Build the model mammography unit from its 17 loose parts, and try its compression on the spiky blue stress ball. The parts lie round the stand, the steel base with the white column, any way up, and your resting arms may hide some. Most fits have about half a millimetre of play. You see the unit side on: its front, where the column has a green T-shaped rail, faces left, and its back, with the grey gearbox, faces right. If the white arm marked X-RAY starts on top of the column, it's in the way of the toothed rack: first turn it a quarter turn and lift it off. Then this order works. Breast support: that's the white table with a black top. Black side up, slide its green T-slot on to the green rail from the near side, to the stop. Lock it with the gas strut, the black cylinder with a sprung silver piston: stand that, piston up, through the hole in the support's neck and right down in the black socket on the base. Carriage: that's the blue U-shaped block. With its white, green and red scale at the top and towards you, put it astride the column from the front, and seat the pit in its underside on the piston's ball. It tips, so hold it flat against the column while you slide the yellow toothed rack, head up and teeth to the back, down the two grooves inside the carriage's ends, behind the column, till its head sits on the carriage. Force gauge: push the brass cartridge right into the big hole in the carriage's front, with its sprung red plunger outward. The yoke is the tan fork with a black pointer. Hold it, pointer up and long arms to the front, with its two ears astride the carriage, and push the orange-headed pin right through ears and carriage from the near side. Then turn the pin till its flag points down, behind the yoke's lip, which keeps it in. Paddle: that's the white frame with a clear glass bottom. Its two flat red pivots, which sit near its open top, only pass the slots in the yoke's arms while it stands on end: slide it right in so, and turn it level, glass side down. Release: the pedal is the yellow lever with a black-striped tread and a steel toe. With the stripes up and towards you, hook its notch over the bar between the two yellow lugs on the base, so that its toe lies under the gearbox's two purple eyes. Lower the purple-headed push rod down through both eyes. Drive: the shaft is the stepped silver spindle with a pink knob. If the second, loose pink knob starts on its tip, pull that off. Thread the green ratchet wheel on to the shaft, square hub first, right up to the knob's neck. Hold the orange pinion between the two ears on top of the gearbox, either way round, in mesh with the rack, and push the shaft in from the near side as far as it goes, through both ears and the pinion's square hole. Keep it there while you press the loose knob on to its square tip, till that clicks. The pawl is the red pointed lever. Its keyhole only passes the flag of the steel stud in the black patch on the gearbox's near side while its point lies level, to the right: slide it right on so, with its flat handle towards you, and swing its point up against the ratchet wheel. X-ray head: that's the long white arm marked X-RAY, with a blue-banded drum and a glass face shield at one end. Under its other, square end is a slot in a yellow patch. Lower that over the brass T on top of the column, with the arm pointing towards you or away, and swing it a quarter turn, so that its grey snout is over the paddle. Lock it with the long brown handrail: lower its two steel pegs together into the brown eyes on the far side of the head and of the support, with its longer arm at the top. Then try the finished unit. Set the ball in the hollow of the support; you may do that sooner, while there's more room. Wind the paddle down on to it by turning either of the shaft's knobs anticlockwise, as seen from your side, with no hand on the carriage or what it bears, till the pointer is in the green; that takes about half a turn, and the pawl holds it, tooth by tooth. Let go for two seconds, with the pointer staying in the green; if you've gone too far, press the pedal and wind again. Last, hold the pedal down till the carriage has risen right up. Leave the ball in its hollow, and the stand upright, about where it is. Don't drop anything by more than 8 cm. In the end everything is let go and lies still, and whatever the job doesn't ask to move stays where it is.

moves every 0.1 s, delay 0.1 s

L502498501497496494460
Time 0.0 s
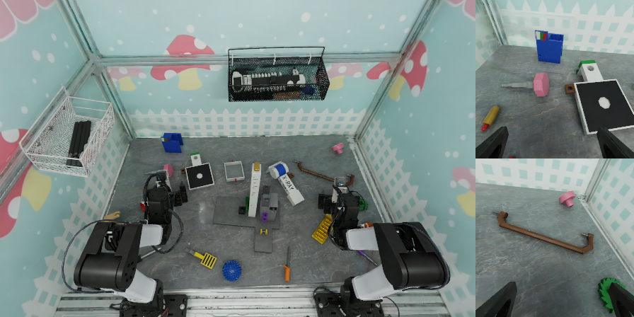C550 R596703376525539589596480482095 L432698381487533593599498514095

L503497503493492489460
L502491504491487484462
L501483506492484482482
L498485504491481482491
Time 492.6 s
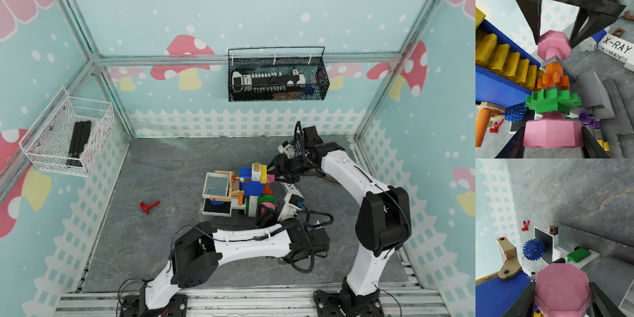C550 R526679378425565510565576498059 L523679346476539589580560495057

R502502501
R502502501
R502502501
R502502501
R502502501
R502502501
R502502501
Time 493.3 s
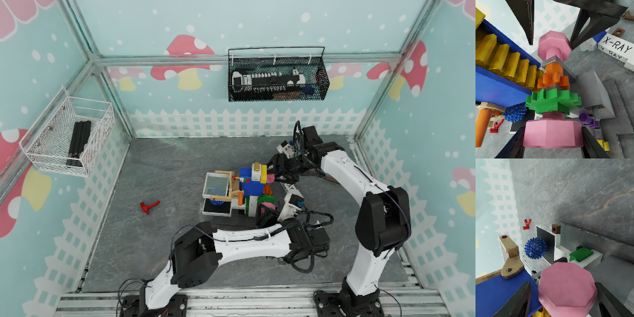C550 R526679377424565510565576499064 L523679346476539589580560495057

R502502501
R502502501
R502502501
R502502501
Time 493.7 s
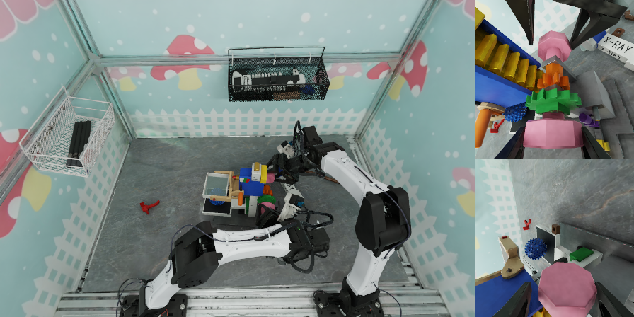C550 R526679378425565510565576498064 L523679346476539589580560495057

R502502501
R502502501
R502502501
R502502501
R501502501
hold
R512492498
R522483495
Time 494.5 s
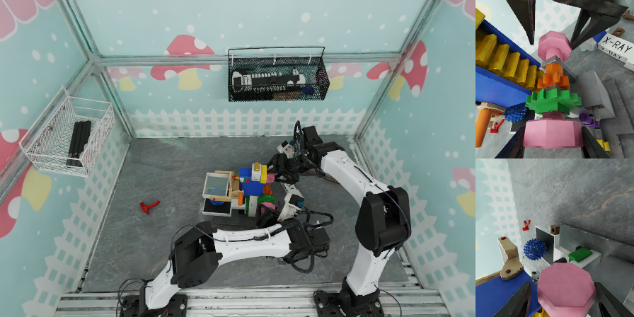C550 R526679378425565511565576498064 L523679346476539589580560495057

R531484485496500502500
R538483478494501505500
R528484477494500506500
R520497468491500508500
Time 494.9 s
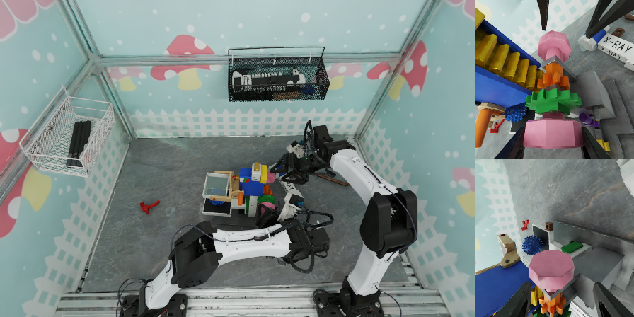C550 R535677376425565511565576493064 L523679346476539589580560495057

R516509462487501509500
R515514459485502510500
R515510460486504511500
R513505463488504512500
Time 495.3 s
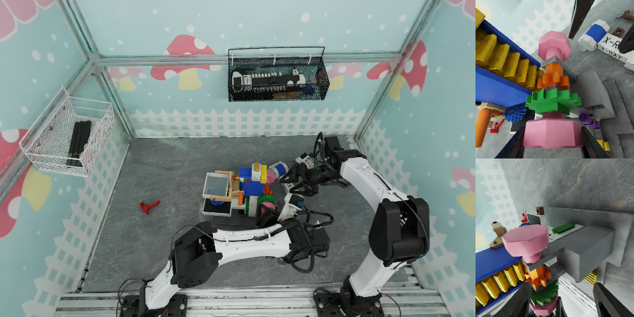C550 R542681366422562505561577481064 L523679346476539589580560495057

R509503464489504512500
R505498477493503510500
R502497479494503509500
R500496482495503509500
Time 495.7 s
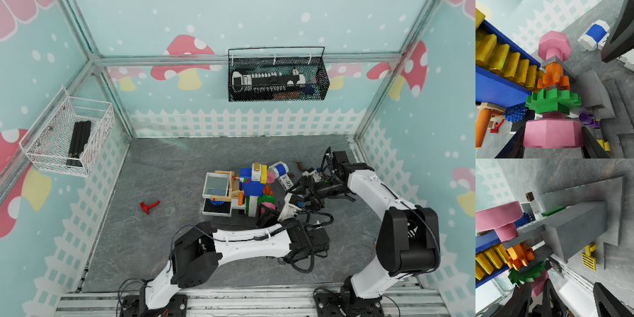C550 R545685356418557503554579470064 L523679346476539589580560495057

R501497480494503509500
R501497483494503508500
R501496487495503507500
R500496488495503507500
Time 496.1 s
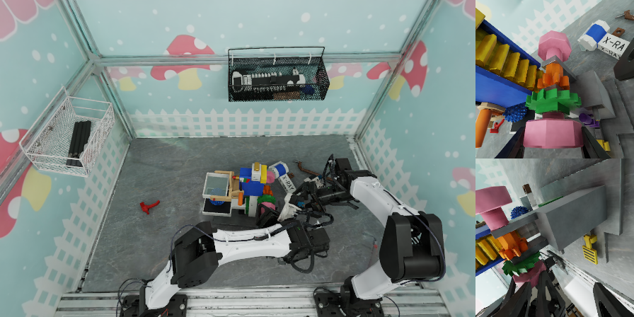C550 R546686351416554502550580465064 L523679346476539589580560495057

R500495489496503507500
R500496489496503506500
R501496489496502506500
R501495491496502506500
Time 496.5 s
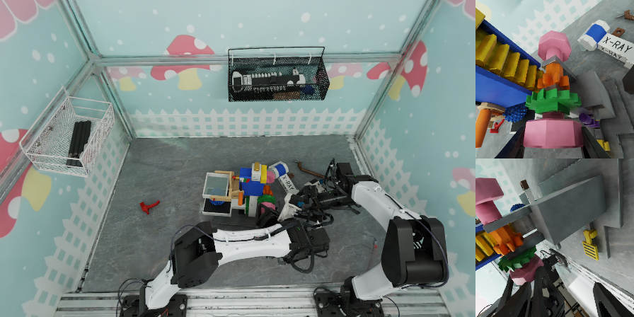C550 R546687348414551502547580462064 L523679346476539589580560495057

R500495494497502505500
R500495494497501504500
R499494495498501504500
R499494496498501504500
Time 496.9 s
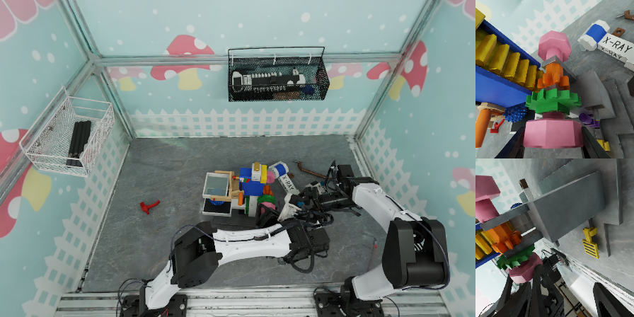C550 R546687347414551502546580460064 L523679346476539589580560495057

R499494496498501504500
R500495496498501503500
R500497497498500502500
R500499498
